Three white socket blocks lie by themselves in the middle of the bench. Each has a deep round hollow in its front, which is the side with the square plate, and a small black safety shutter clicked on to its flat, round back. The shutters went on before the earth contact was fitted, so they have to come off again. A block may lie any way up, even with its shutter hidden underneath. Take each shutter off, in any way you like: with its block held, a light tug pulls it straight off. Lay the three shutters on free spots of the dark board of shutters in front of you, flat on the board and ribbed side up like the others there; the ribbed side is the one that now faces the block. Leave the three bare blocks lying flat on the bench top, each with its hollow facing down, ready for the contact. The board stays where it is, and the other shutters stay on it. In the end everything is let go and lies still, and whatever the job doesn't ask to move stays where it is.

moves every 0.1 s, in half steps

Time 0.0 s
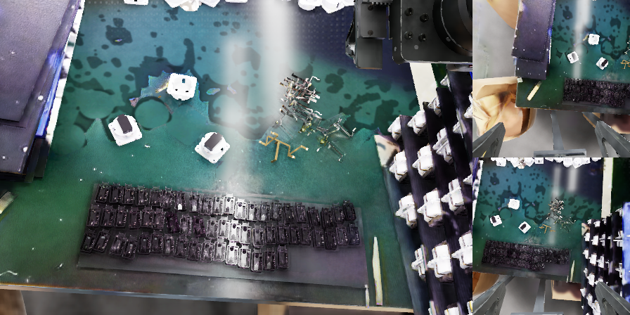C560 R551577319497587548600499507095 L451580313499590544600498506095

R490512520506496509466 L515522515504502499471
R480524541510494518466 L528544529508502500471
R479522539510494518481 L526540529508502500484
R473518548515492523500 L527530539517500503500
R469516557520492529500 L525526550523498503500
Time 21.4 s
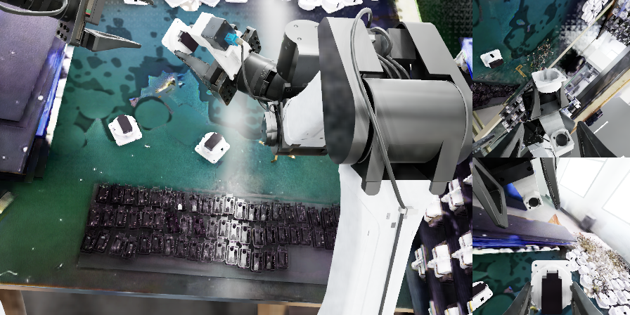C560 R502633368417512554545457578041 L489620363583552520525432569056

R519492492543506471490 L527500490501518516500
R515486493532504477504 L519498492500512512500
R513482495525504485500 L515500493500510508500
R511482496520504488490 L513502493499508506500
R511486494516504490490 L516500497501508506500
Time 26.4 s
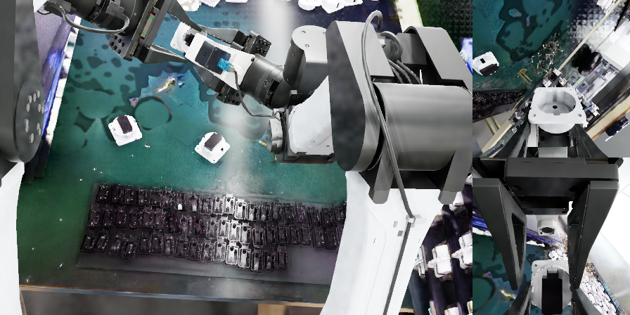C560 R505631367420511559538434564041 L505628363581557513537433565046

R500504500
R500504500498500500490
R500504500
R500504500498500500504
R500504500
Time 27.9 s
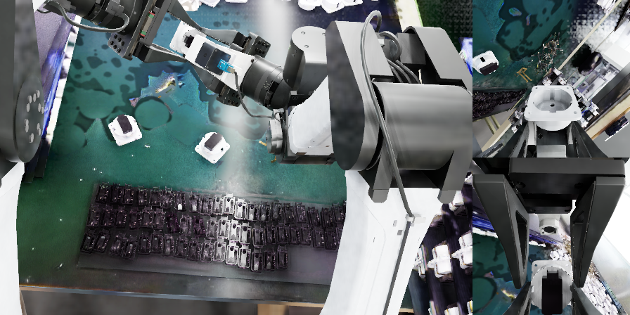C560 R505632367420511558538434565041 L505627363581557513537433565046

R500500502500502500504 L501496504
L499496504
R500500500500500498490 L499496504
hold
R500500500500502500504
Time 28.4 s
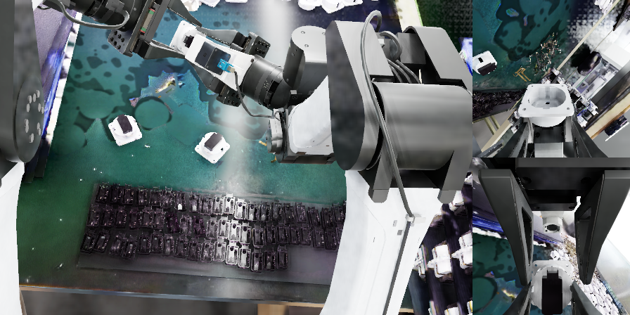C560 R505632367420512558538435565041 L505626363581557513537433564046

R500498502 L500504500
R500498502502502500490 L500506500
L500504500
R502498502502500500504 L502504500
L500504500
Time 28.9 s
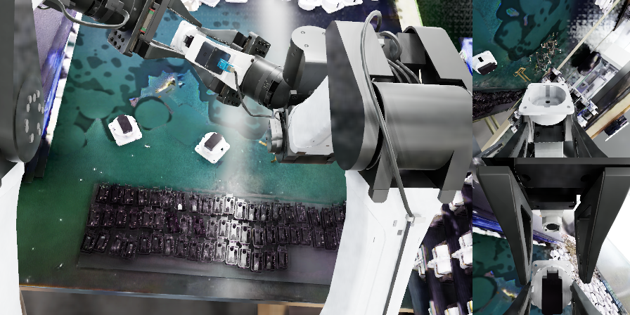C560 R505632367420512559538435565041 L505626363581557513537433564046

R500498500502500500490 L500504500
L500504500
R500498500502500500504 L502504500
L500504500
R500498500502500500490 L500504500
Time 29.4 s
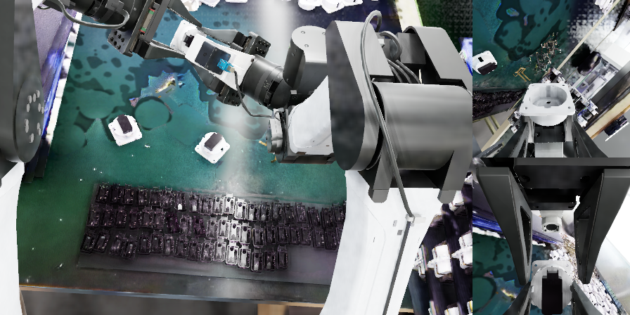C560 R505632367420512559538434565041 L505626363581557513537433564046

L500504500
R500500500500500500504 L500504500
hold
R500502500500500500490 L500504500
L502504500
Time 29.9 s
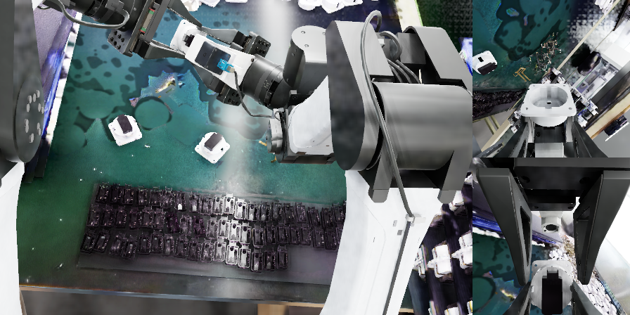C560 R505632367420511559538434565041 L505626363581557513537433564046

R500502500500500500504
hold
R500502500498500500490
L498506502
R500502500498500500504 L498508502
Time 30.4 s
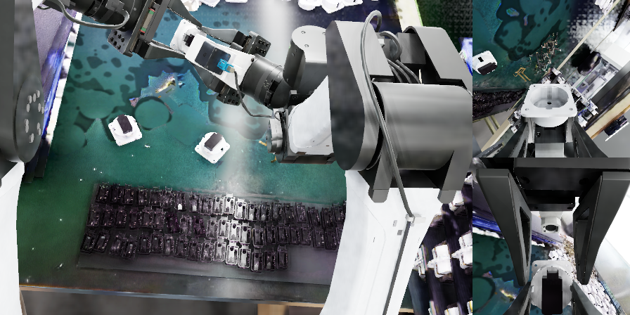C560 R505632367420511559538434564041 L505626363581557513537433565046

L498506502
L500504502
R500502500498500500490
hold
R500502500498500500504 L500502502502500500462
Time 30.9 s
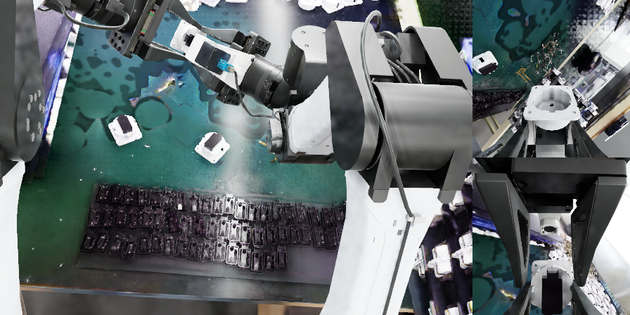C560 R505632367420511559538434564041 L505627363581557513537433565037

L500502502502500500462
R500502500498500500490 L500502500500500500480
L500502500500500500494
R500500498500498500504 L500502500500500500494
L500502500500500500494
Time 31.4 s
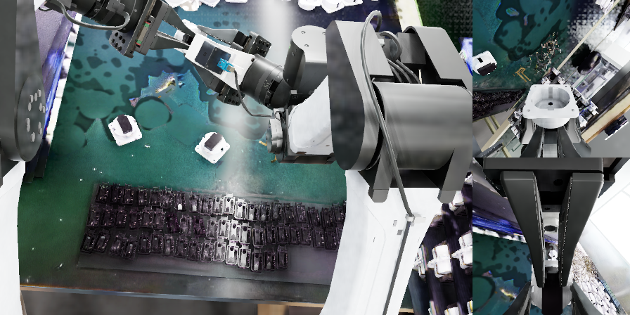C560 R505632368420512559539434565041 L505627363581557513537433564015

R498500498500498500490
R497500496
R497500496500498500504
R500500498
R496502503500498500490 L501500496
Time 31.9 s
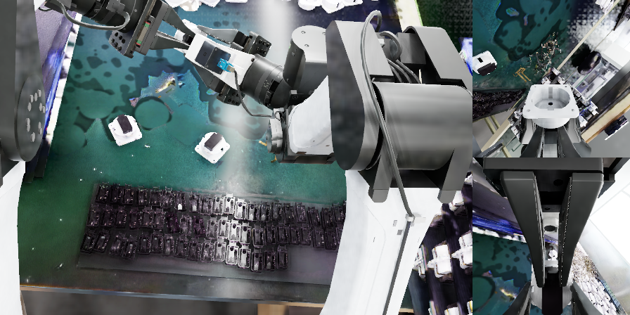C560 R505632368420512559539434565041 L505627363581557513537433564015

R493504506 L504496491
R490508512500498500504 L507492486
R490508518 L510486480
R488504523504502499490 L501470473
R487498525 L494454469
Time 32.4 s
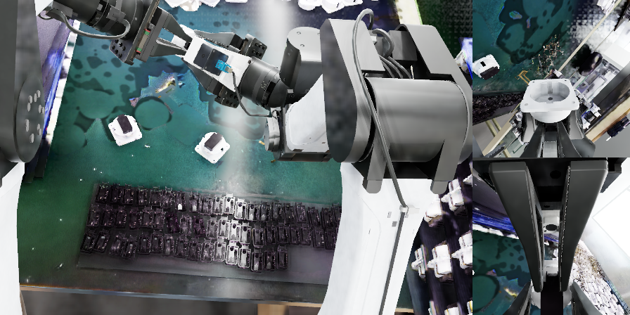C560 R504635369419513557537436567041 L505629362581557513537433564015

R492490522506504501504 L484442471
R495494515504504499500 L479440476
R500500510502506500490 L479442478
R500500508 L476446484
R500500508502506500504 L477444488
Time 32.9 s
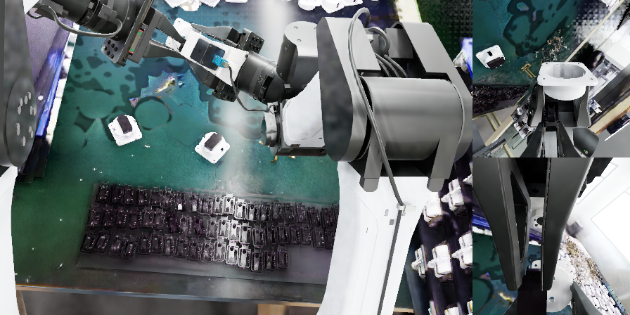C560 R503634370419512557537434566041 L503627359581558511537435566015

R500500508 L480442490
R502500508502504500490 L480440490
R501498506 L480440490
R499496504502502502504 L484442491506500499490
R498496502 L490444492506500499490
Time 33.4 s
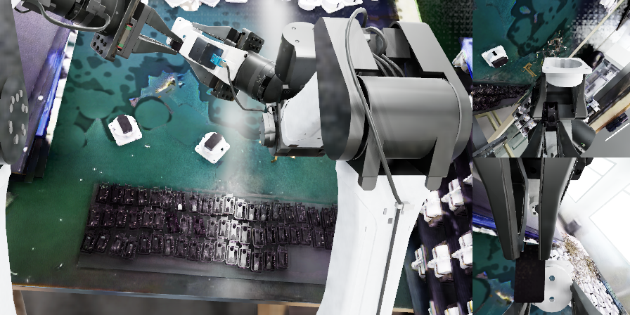C560 R503634371420512559538434564041 L500625359581558511538435566015

R498498500500500500490 L494448491506500499490
L496448493506500499490
R500500500500498500504 L497448495508500498490
L497450495508500498490
R500500500498498500490 L495454497506500499490
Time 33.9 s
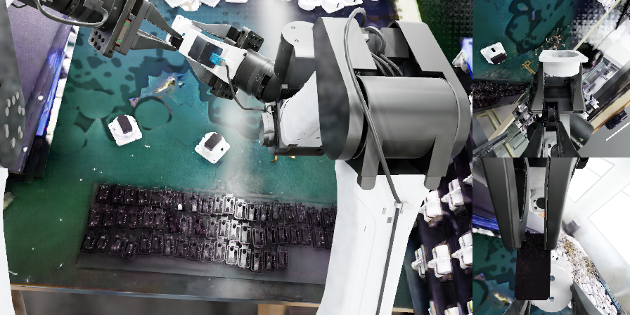C560 R503634372421511560539433564041 L500621358581558512538434564015

L496470499
R500504498498498500504 L498492498
R500504498 L501508496
R499504496498500500490 L503510495
R502502498 L502510498
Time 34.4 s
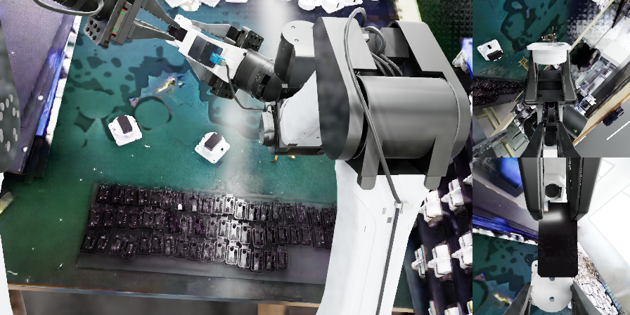C560 R503634372420511559538434564041 L499617358581558513538433564015

R502504498498500500504 L502510498
R502504498 L502510498
R502502498498500500490 L502510498
L502510498
R500502498498500500504 L500508500
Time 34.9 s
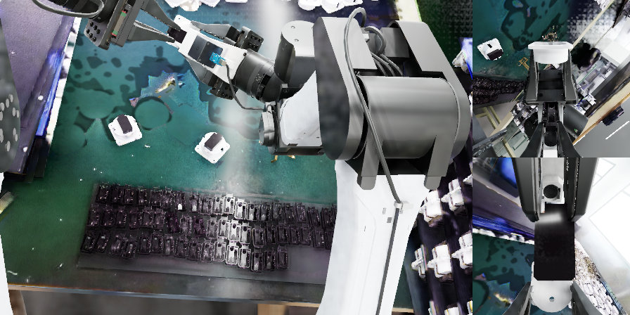C560 R503634372420511559538434565041 L499618358581557512538433564015

L500506502
R500502498500500500490 L500504502
L500504502
R502502498500500500504 L500504502
R500502498 L500504502
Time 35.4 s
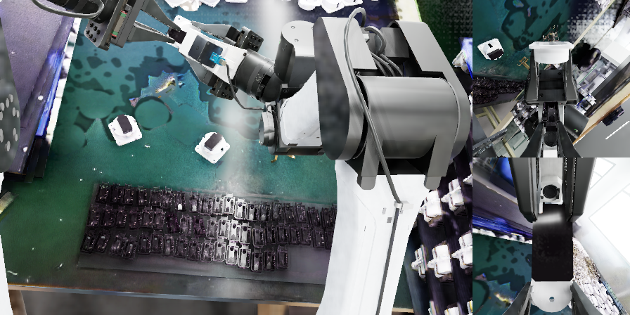C560 R503634372420511559538434565041 L499618358581557512538433564014

R500502498500500500490 L500504502
L500504502
R502502500500500500504 L500504502
R500500500
R500500500500500500490
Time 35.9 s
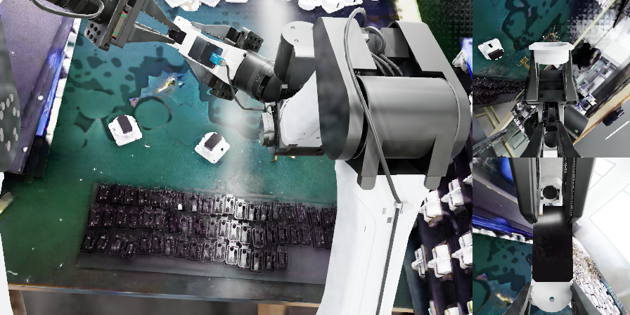C560 R503634371420512559538434565041 L499618358581557512538433565014

L498508490510508500490
R500500500500500500504 L495514476520514500490
L494524460531524502490
R500500500500500500490 L489516455542528504490
R504510501491506496490 L487498458554532503490
